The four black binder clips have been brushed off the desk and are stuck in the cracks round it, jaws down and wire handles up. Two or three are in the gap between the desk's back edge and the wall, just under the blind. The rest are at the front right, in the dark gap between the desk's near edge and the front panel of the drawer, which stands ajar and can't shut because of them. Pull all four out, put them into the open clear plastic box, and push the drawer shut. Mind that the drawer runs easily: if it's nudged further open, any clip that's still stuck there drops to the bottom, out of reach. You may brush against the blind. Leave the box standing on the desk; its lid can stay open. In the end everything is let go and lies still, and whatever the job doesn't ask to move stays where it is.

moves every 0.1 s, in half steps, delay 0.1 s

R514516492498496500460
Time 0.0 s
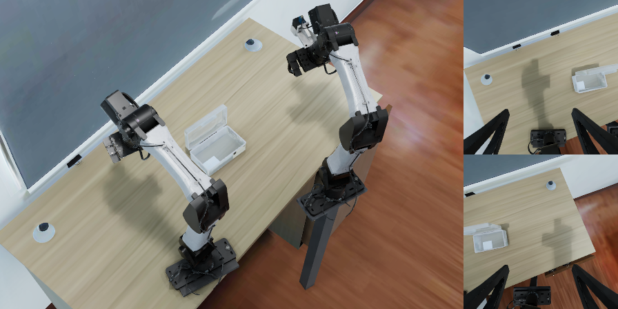C557 R552815536476587542586500551095 L434820465477590538586500551095

R525530486498494498460
R548560468495486495464
R563574454496478497485
R577590442496470497492
R580600436497464495500
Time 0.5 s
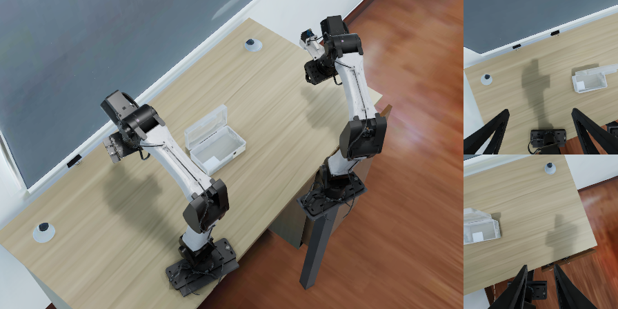C557 R562827531478591536585500552041 L434820465477590538586500551095

R578608436499458496500
R574612435498454498500
R574612435500452498500
R572610435502452498500
R568612434505452497500
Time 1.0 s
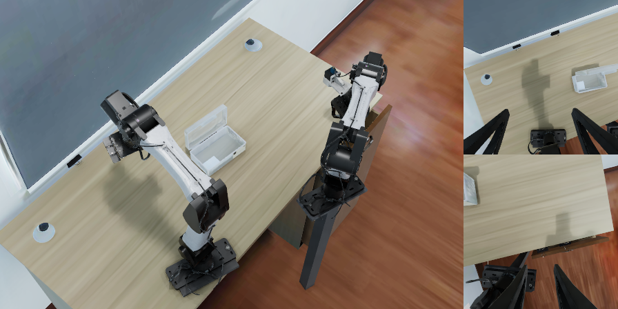C557 R583852517477594526579502561041 L434820465477590538586500551095

R565614438505454497500
R546614455504458499500
R531614473504462499500
R511588494507470497500
R501566504509480495500
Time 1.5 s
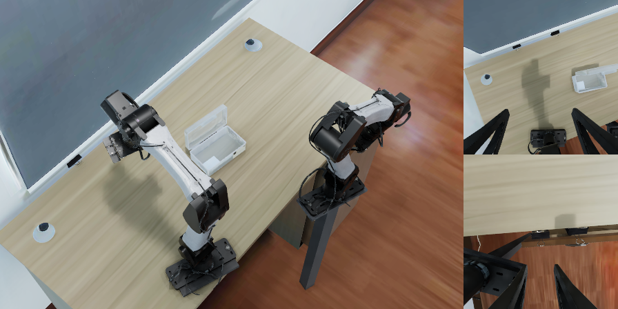C557 R595876506473594520568504574041 L434820465477590538586500551095

R501532508507488495500
R497514504504494499500
R494504501
R489502494497496506500
R483502491495498507500
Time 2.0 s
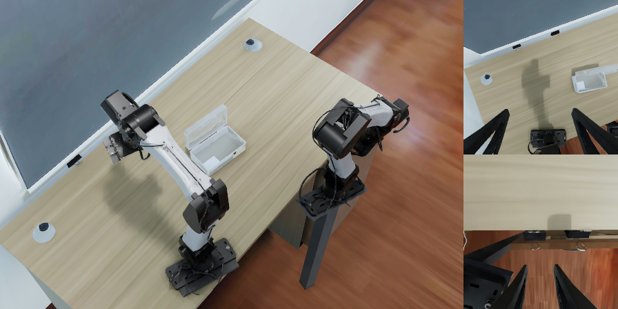C557 R597882508477595523563496577041 L434820465477590538586500551095

R482502489495498507500
R484502489495498507500
R484502489495498507500
R487500492497498506500
R491500494
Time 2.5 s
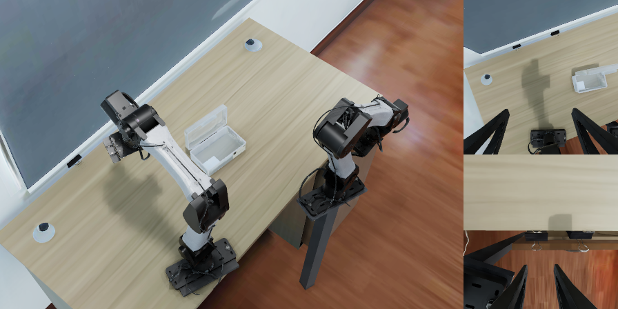C557 R596882508475594522563499578041 L434820465477590538586500551095

R494500497
hold
hold
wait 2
R495516505
R491532507
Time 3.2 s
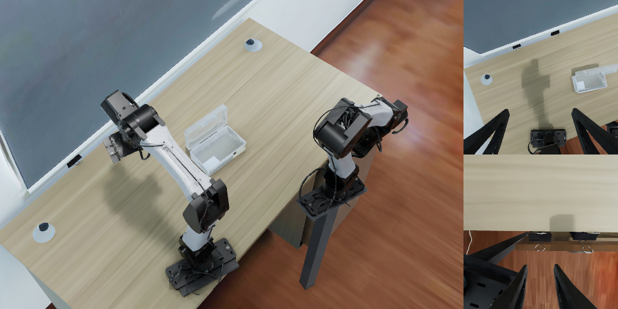C557 R595883507474594520562500578041 L434820465477590538586500551095

R486548510
R491556517
R498552524505506497500
R504548527507506495500
R511528528509506493500
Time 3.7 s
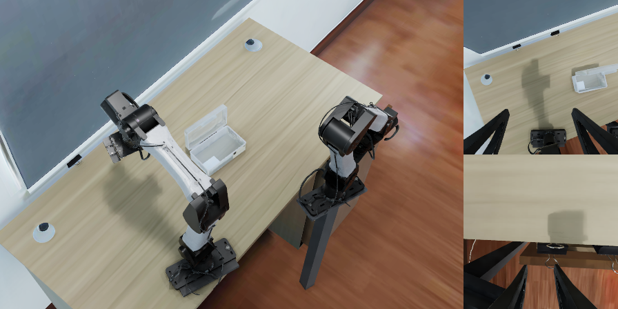C557 R590892505471594517560504580041 L434820465477590538586500551095

R510518522507504495500
R508508515505504497500
R508502514505504497500
R508502512505504497500
R507502509
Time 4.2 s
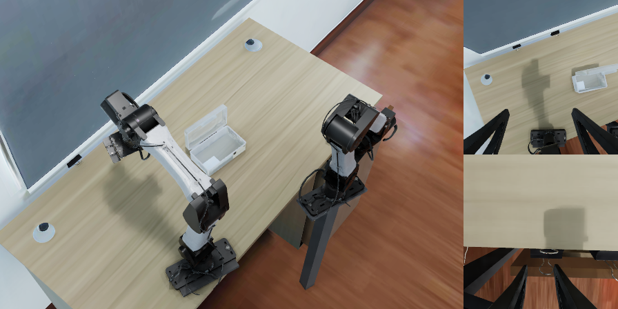C557 R591895507472594519561502579041 L434820465477590538586500551095

R507502509
R505502507
R504502503
R504502503
R504502503
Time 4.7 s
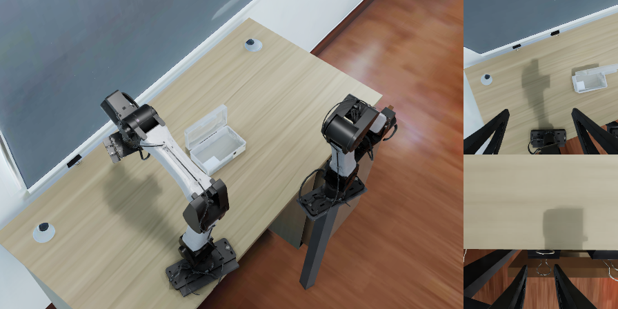C557 R591895508473594521562501578041 L434820465477590538586500551095

R504502503
hold
R500494502500500498529
R497484504500500500529
R487484504498500502516
R479482505
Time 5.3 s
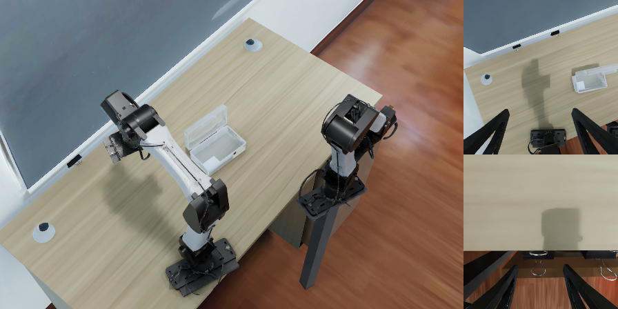C557 R592895510475594523562498578069 L434820465477590538586500551095

R478488510
R480492513
R486502508
R493508505
R498516500
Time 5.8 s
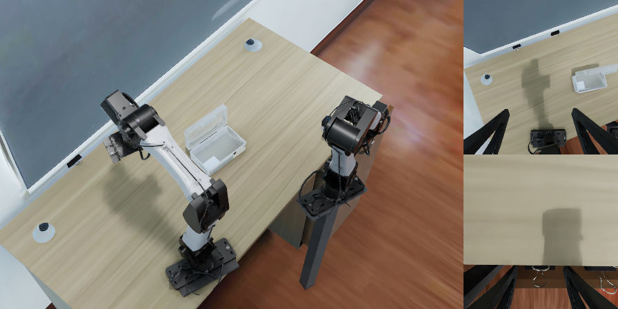C557 R588895513474594522561499579069 L434820465477590538586500551095

R498518498
R500516498
R500514500
R500508498
hold
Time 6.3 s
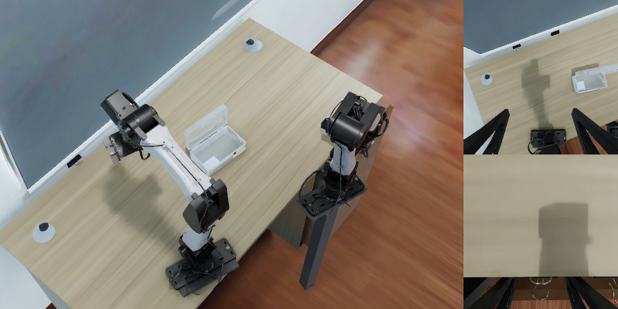C557 R588898513474594522562499578069 L434820465477590538586500551095

hold
R499498496
R497498493
R497498493
R497498493
R497498493
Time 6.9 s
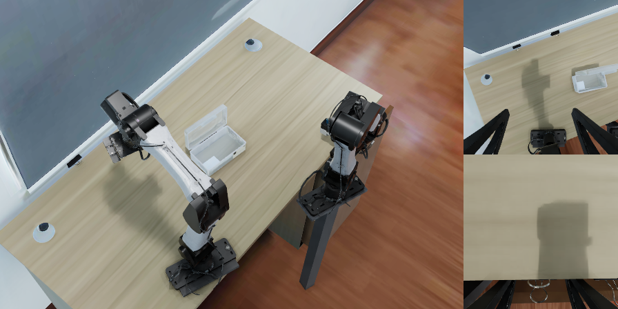C557 R588899513474594522562499578069 L434820465477590538586500551095

R499498496
hold
hold
R504498503
R504498503
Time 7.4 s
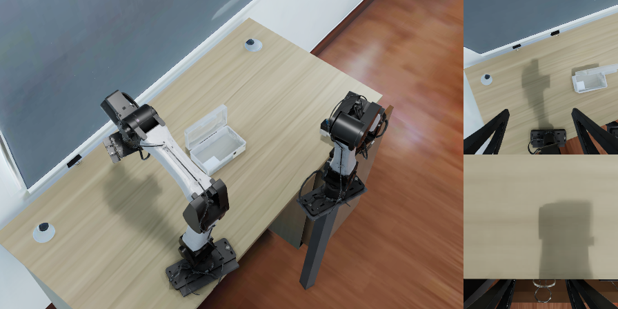C557 R587899512473594521563501578069 L434820465477590538586500551095

R503498505
R503498505500500498460 L489516506504498503460
R504498503500500498460 L478530512505494505460
R504498503500500498460 L456560523512490510464
R504498503500500498460 L434572531519484517484
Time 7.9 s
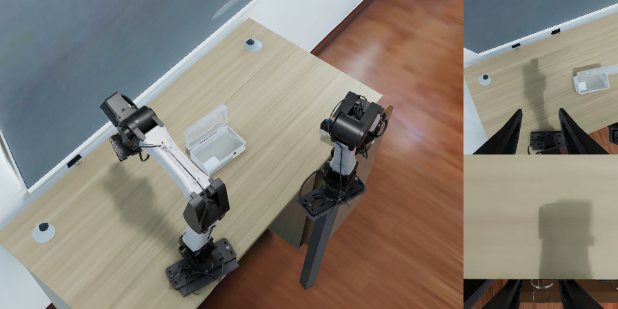C557 R587899512473594520562501578050 L433824466478590538586500551052

R504498503500500498460 L410588541528478525492
R502498502500500498460 L389590554535474532500
R502480500 L376590564538472537500
R504460499 L369584569542472542500
R507438495 L362580574543470544500
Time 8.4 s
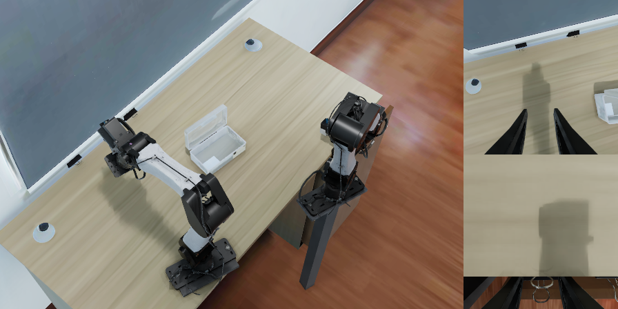C557 R588897513475594521562500578050 L420851471467584542579501561041

R504426489 L360582574546470542500
R482420485497498508490 L360576572544470542500
R462416485494498509490 L360566572545472544500
R410432503495500515490 L368544571540476541500
R366448522497502520490 L379528569536480537500
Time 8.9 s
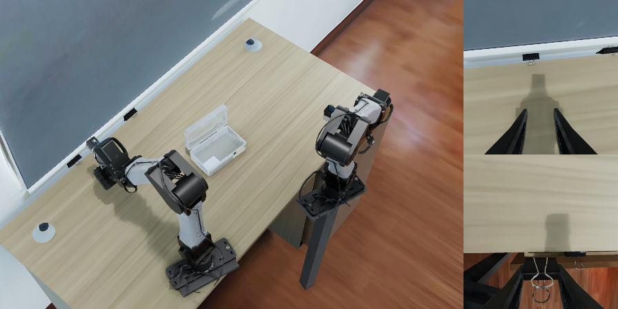C557 R588881515477594525561494579050 L400879483449572547569502572041

R341464528498506524490 L399500556529486529500
R342466532500518526490 L415478548526488525500
R347462529507526528490 L438462532521492522500
R347456527513530529490 L459466517514494515500
R349450515519532532490 L475478506509494510500
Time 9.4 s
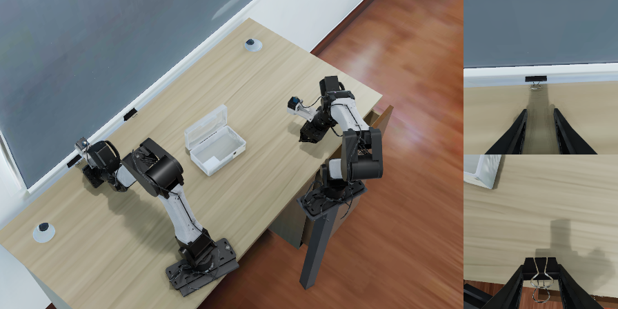C557 R555873516465591521553501585050 L387885492439560551565501576041

R349452503519532534490 L480486501505494505500
R351456493517532533490 L482488501505496505500
R352460487517532533490 L484490501506496503500
R352458487515534531490 L486492500504496503500
R346452488517534531490 L492496501
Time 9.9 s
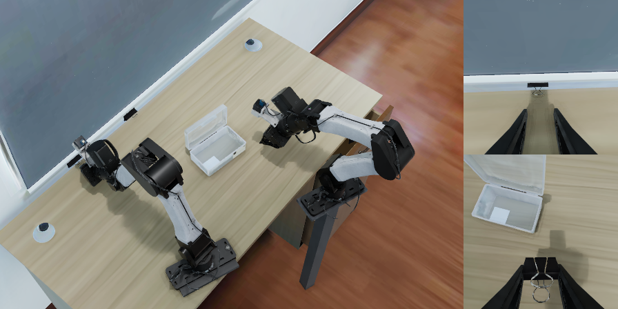C557 R525867507453584528553502585050 L385883492436557552564501577041

R339440491519532532490 L496498499
R331430490520530536490
R345446492518528536490
R361466493517526533490
R406492504514522527490
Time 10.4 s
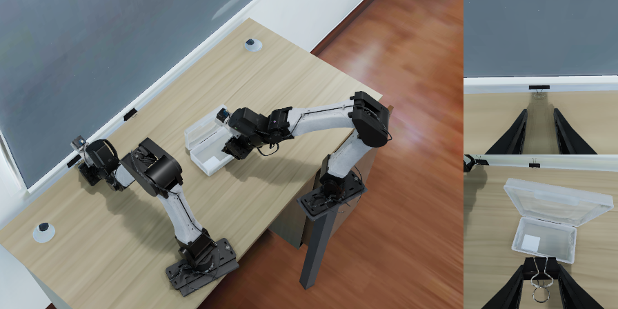C557 R496863497448578536558501581050 L384882492436556552563501578041

R439506514510518524490
R464496522508516522490
R474490522509512520490
R483494517508508514490
R487498514507506509490
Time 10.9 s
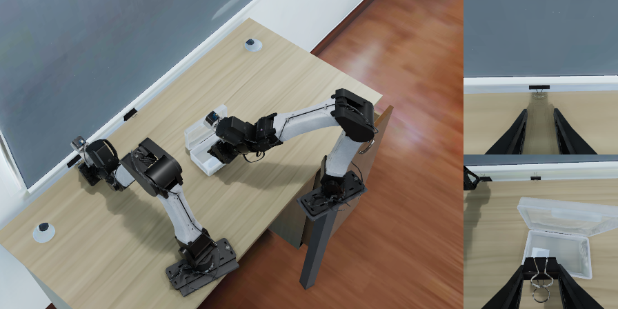C557 R488864496445573541563503578050 L384882492436556552563501578041

R490502512507506507490
R490502512505506507490
R490502510505504507490
R491498507503502507490
R493494503
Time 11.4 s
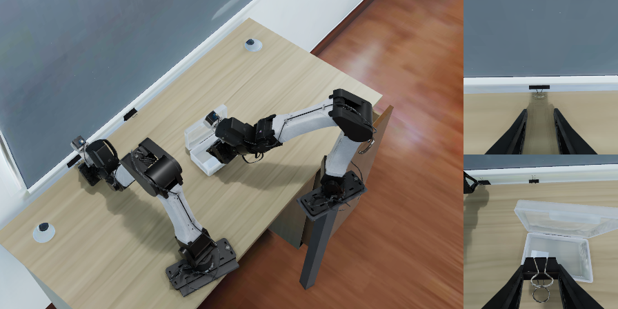C557 R487864498445571544565503576050 L384882492436556552563501578041

R495494503
hold
hold
hold
hold
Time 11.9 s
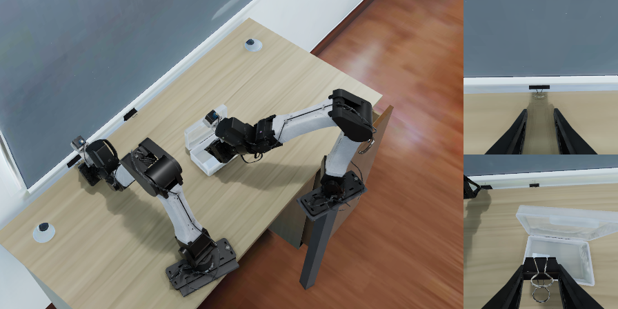C557 R486863498443569545565504576050 L384882492436556552563501578041

R495514507501506496490 L491510507
R487526516503512492490 L479520515
R480546521503516492490 L468528523
R473550526505518495490 L465530525
R474544520504514503490 L465522525
R475538514503510507490 L469516525
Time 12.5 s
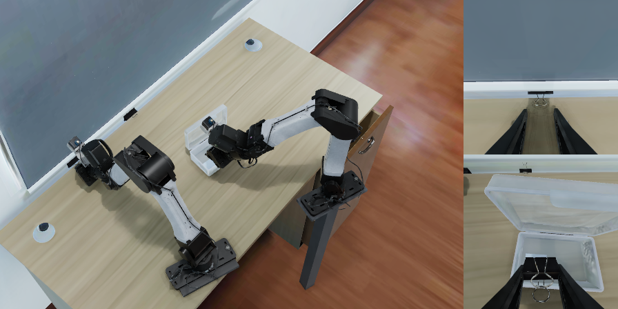C557 R485875500453573549569497572050 L380888495436558550562501578041

R480528509502506511490 L479506519503502505500
R488530508503504509490 L490498512503502505500
R495522505501504506490 L499496506
R495510505 L499496504
R495498505 L499496504
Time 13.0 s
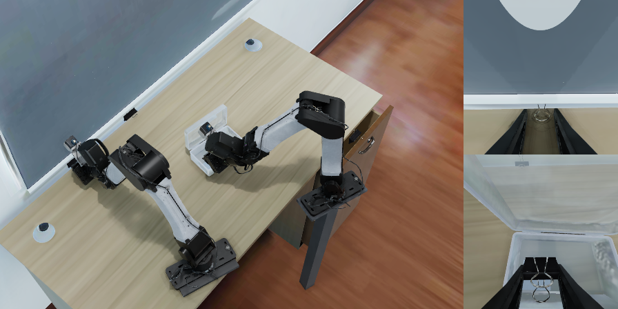C557 R483881501452572550571498570050 L376890497436557551562501578041

R497496504 L499498504
hold
R502500502
R502502502
hold
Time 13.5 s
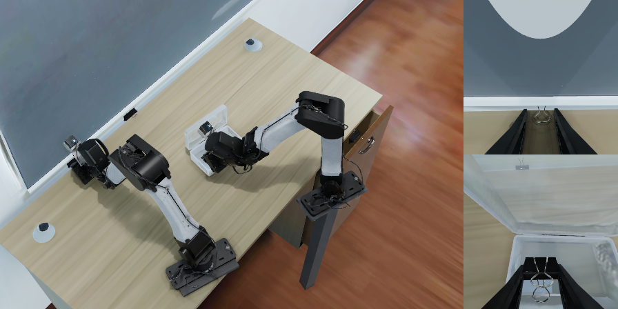C557 R482881502451571551572499570050 L376889498435556551562501578041

hold
R502502500500500498514 L502502498500500500460
R502502500500500498511 L502502498500500500460
R502502500500500498509 L502502498500500500482
L502502498500500500482
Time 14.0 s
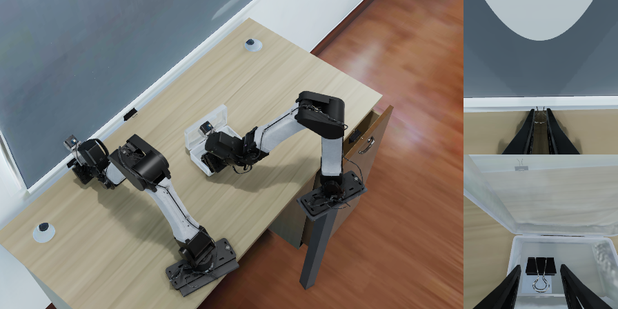C557 R482881502451571552572499569060 L376889498435556552563500578019

L502502498500500500482
hold
R503482496 L512486490
R505462495 L521472481
R525430498 L543450471
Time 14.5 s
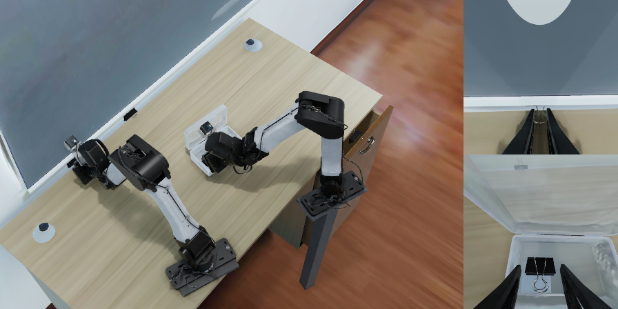C557 R483881502453571552572498569060 L376889498435555552563501578019

R538392502500498502500 L561434462
R577400527496496501500 L596428462
R612432547493494495500 L625432469497502495490
R645480565488492486500 L650434479499504496490
R659514557484486477500 L659434484
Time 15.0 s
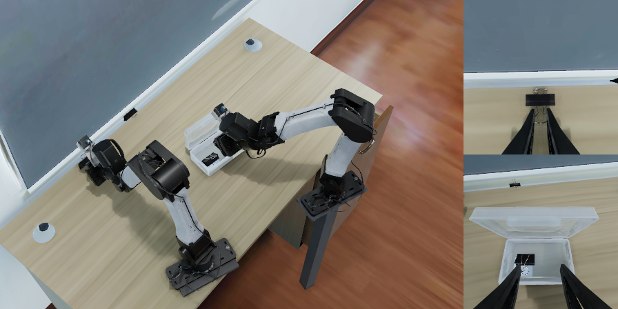C557 R496866509453570553575500566060 L392878490436556553564502577019

R651518544481478479500 L658438480500500498490
R642512534481474483500 L657444474
R640510522480470484500 L655454470497494495490
R638514511480466484500 L652460465495494493490
R638518497480464486500 L651472459493492493490
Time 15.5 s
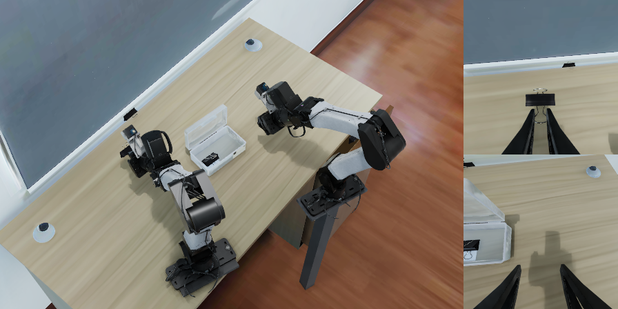C557 R531866526464579549578497562060 L427864491440553560571501570019

R636520487480462488500 L650480454491492494490
R632518474481460491500 L648490454489492496490
R625510470483458495500 L641488457490492498490
R619502469486456498500 L631472480496490501490
R618498471490458498500 L626462499500488502490
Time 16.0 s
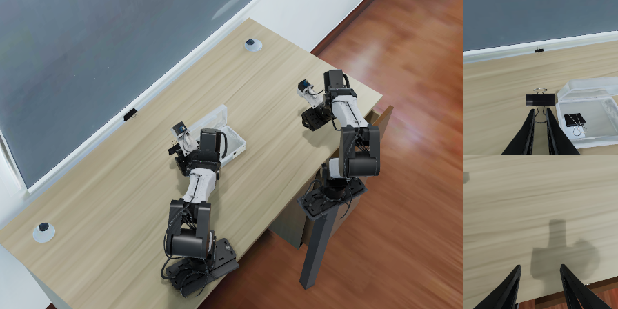C557 R567872529473589537577497563060 L464860490449557565579500562019

R619498469492458499500 L591482524499484504490
R619498469494460501500 L562500539501482504490
R620500474496462501500 L518518523501482506490
R620502476496464499500 L503524509503486505490
R594520486498468500500 L496506497508490503490
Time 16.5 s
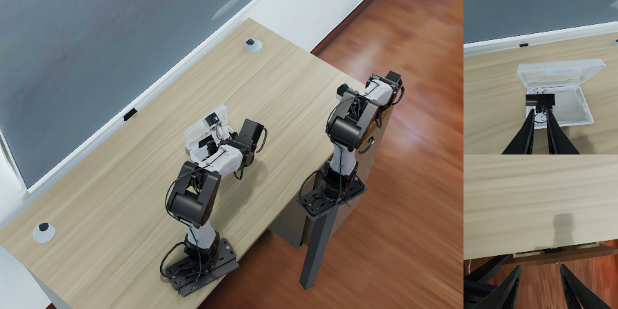C557 R600875526476594525572500569060 L483862497448559562578503563019

R572538492498472500500 L495494495508494503490
R529544497500476502500 L493492493505494505490
R505540507502482500500 L493492491503496505490
R494518511506488501500 L493492491501496506490
R487506506506494503500 L494494489501496506490
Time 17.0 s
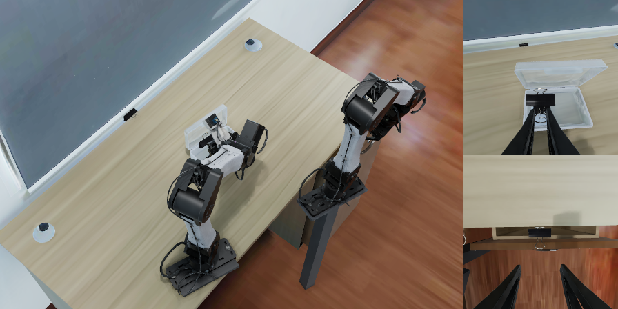C557 R613883525476595520564500577060 L484863498447557563576500564019

R482502499503494507500 L493494491499496506490
R478500496501496508500 L493496491
R476498496500496510500 L493496493
R477498494500496510500 L497496495
R477498494500496510500 L500496500
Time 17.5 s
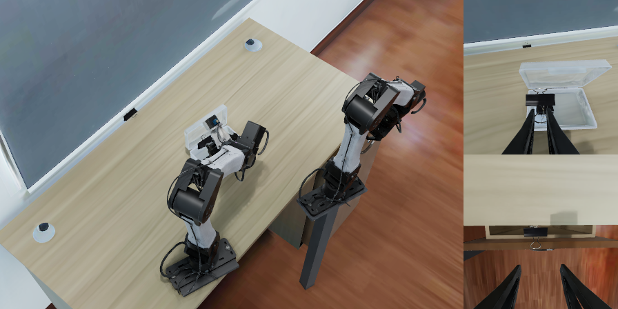C557 R614884526478595521564498577060 L483862497444556561575503566019

R478496496500496510500 L502494502
R482496499501498508500 L504494503
R487496502501500506500 L504494503
R494496501 L503494505
R498498502 L501494504
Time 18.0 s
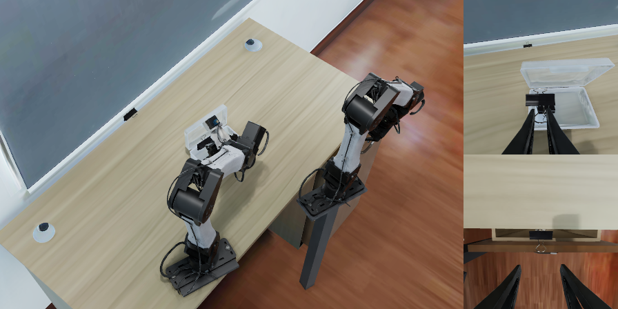C557 R612884525474594520562500578060 L482863497444556561575504566019

L501494504
L501494504
L502496502
hold
hold
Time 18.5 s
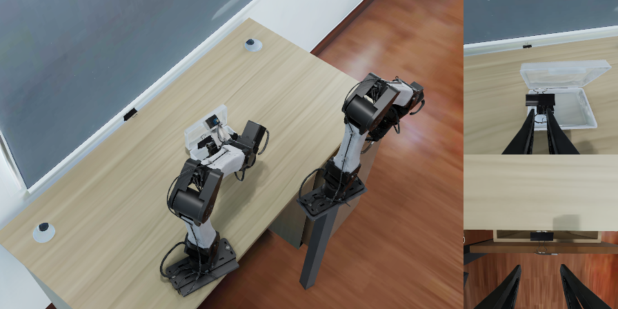C557 R611884525473594520562501578060 L483862497444556561575503566019

hold
hold
R492510511500500498513 L499514508500498498490
R480520523500500498513 L497526516500496498490
R470532533500500498507 L498548522500494498490
R467540537 L496570524498492500490
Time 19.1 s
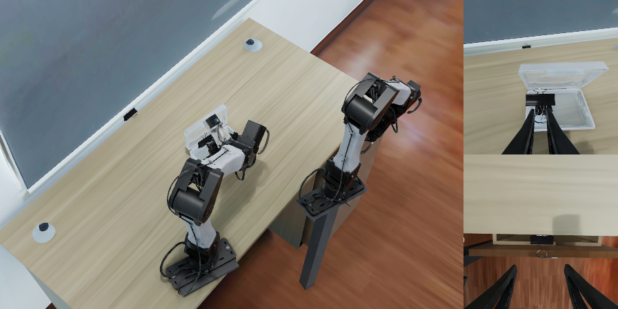C557 R609885527473594520561501579072 L483862498444555562575501566019

R478546533 L495578517498494500490
R487548528502506498500 L493578507
R498548522503506496500 L492568501
R503546517505506497500 L492560499
R508538515505504497500 L492542501
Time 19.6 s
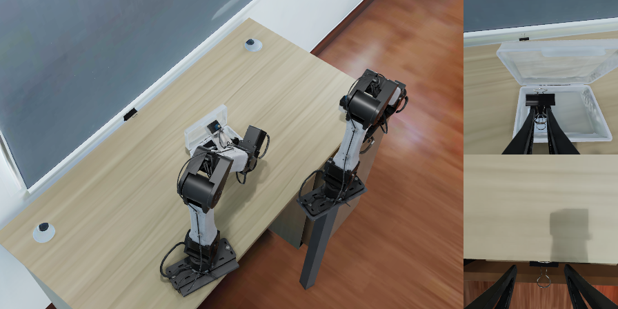C557 R603893531472594518561503579072 L483874501443556561574502567019

R508532512505502497500 L492532497
R508522512 L491524494
R505514509 L489524492
R503508507 L490526490495496503490
R501506504 L488526490493496503490
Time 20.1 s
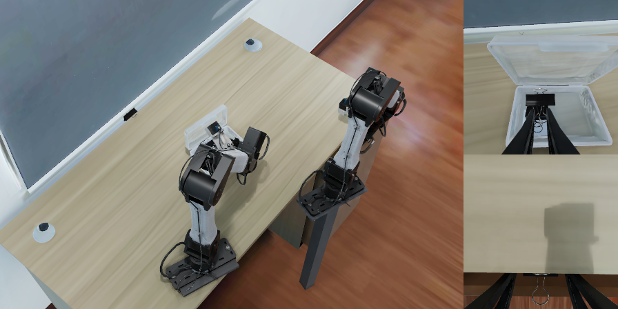C557 R604897532473594520562501578072 L484875502444555562574499567019

R502506502 L490524490493496503490
R500506502 L491512492
R500506500 L497504495
R500506500
hold
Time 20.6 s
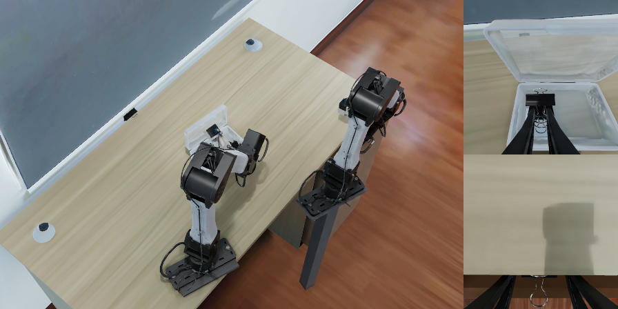C557 R604898532474594521562500578072 L483878501443556560573501569019

hold
hold
hold
hold
hold
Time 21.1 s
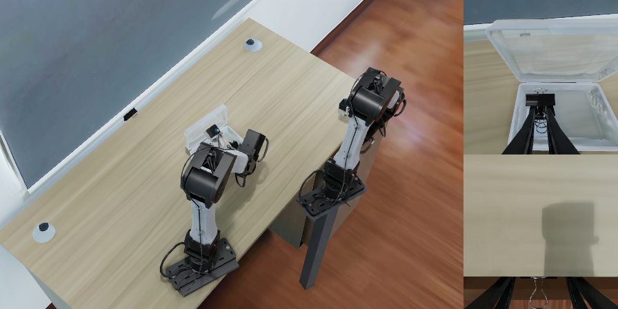C557 R604898532474594521562500578072 L482878501442556559573502569019

hold
hold
hold
R500500500500500500460 L500500502502502500522
R500498500500500500460 L500500502502502500522
R500500500500500500460 L502500502502502500519
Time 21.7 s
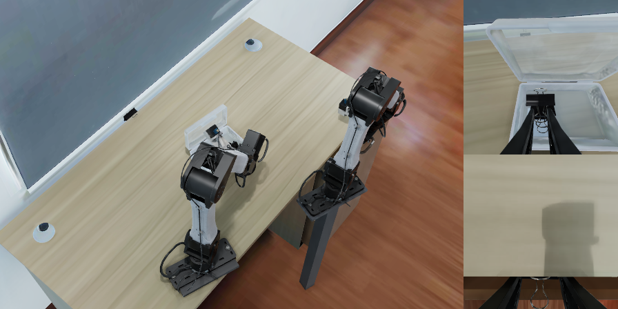C557 R604898532474594521562500578052 L482878500442556559572502569030

R500500500500500500460 L502498502
R500500500500500500460 L502498502
R500500500500500500460
hold
R502480498 L504480499
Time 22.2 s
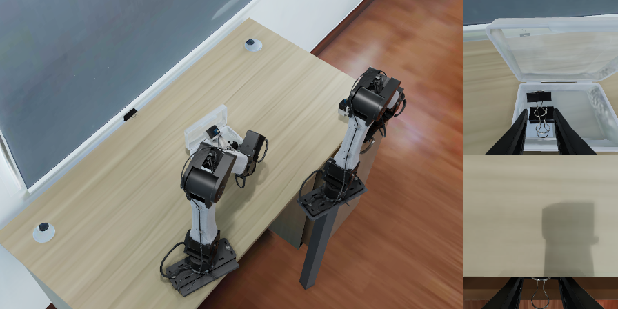C557 R604898532474594521562500578050 L482878501442555560573502569040

R503460496 L507462495
R507434495 L493430479
R514408498 L483400469
R498390498507500497490 L436418448502498498500
R475388490504502501490 L398454434
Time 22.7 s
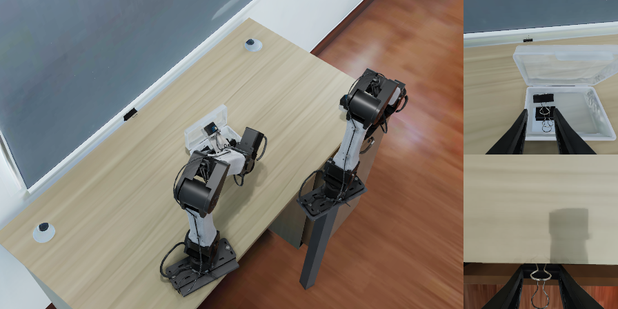C557 R604891532473594520562501578050 L480869498443555561573500569040

R419406478505502507490 L357500445491496503500
R372426478506504511490 L356518476490500500500
R338442476509506516490 L370516535496504497500
R330452473507512519490 L384508576503508496500
R339454481509518520490 L397508614507512497500
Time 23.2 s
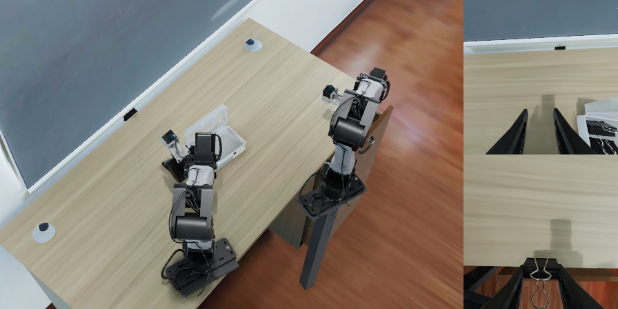C557 R584876529471592525559497581050 L448869487434557549562505578040

R344454488511522520490 L403500640511512496500
R347454492511526518490 L426488670519512497500
R352454499513530516490 L443488683520510499500
R357452506516534515490 L475498684518508499500
R362452511520538516490 L490508677514506498500
